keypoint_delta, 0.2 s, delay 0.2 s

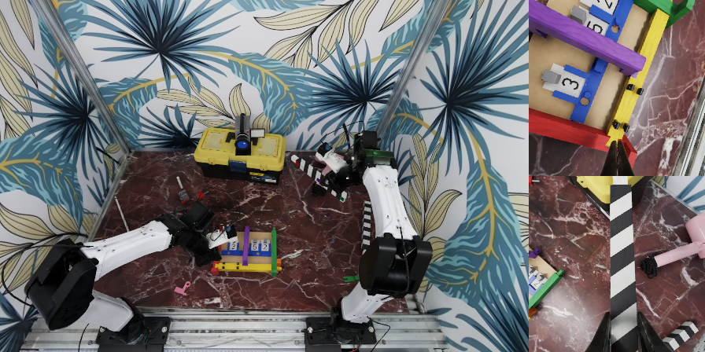R 218 662 501, -33 85 41, 76 -1 65, 22. L -138 826 308, 44 90 -4, 36 -21 -91, 0. Camera 898, 1 79 62, 100 -2 0

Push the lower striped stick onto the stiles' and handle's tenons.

R448475511488497478458498472 L540488488467515539458510535
